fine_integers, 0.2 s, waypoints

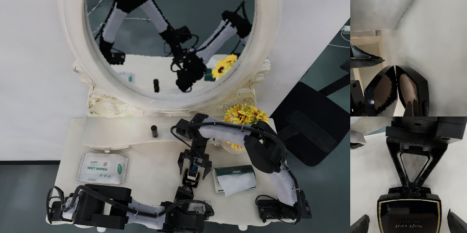R 133 -47 46, -65 16 -74, 25 97 -1, 87. L 93 -34 21, 79 -36 -49, -46 18 -87, 0. Camera -91 37 928, 49 -2 -87, -1 -100 1
13284,-4747,4570,-3158,-23904,-1033,8720,9262,-3376,2104,-12853,19439,-11522,0

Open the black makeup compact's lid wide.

13642,-4699,5410,-3175,-23939,-1066,8766,9269,-3176,1796,-12799,19597,-11336,0
